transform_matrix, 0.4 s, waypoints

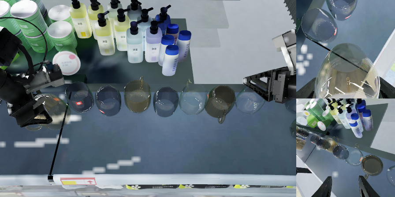R 299 -265 262, 54 62 -57, 45 -78 -43, 44. L 273 268 166, 5 -32 -95, -86 -50 13, 91. Camera -6 -1 709, 49 -2 -87, -1 -100 2
right matrix: 0.714 0.448 0.538 0.299 0.026 -0.785 0.619 -0.265 0.699 -0.428 -0.572 0.262; gripper: 0.044
left matrix: 0.511 -0.858 0.047 0.273 -0.806 -0.498 -0.319 0.268 0.297 0.125 -0.947 0.166; gripper: 0.091

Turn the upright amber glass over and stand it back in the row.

right matrix: 0.680 0.583 0.445 0.293 -0.032 -0.582 0.812 -0.191 0.733 -0.566 -0.377 0.250; gripper: 0.043
left matrix: 0.606 -0.795 0.006 0.265 -0.591 -0.455 -0.666 0.202 0.533 0.400 -0.746 0.197; gripper: 0.068
